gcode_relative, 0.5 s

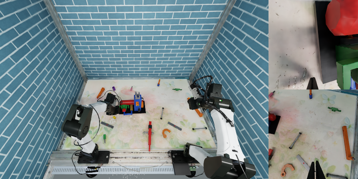R 275 -322 257, 60 14 -79, 23 -97 0, 0. L 327 189 22, 29 -23 -93, -3 -97 23, 0. Camera -123 35 861, 64 0 -77, 0 -100 -1

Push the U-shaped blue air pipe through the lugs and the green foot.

T2 G91 G1 X-0.6 Y-11.3 Z-1.7
